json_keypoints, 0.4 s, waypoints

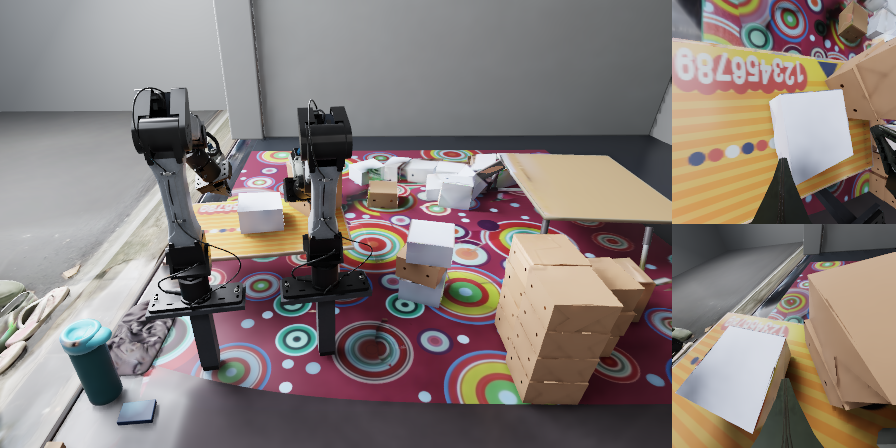R 341 -92 299, 80 36 -48, 32 -93 -17, 0. L 346 85 310, 38 -39 -84, -14 -92 36, 0. Camera -765 -50 822, 86 -14 -50, -16 -99 0
{"right": {"points": [245.1, -134.9, 356.4, 338.2, -82.5, 300.9, 344.6, -101.2, 297.5]}, "left": {"points": [300.7, 131.6, 410.8, 345.0, 76.1, 313.5, 347.7, 94.5, 306.3]}}

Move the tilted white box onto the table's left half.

{"right": {"points": [254.2, -128.4, 337.8, 347.1, -77.5, 280.6, 353.0, -96.2, 276.9]}, "left": {"points": [309.1, 138.2, 384.4, 351.0, 80.9, 287.1, 354.0, 99.3, 279.6]}}
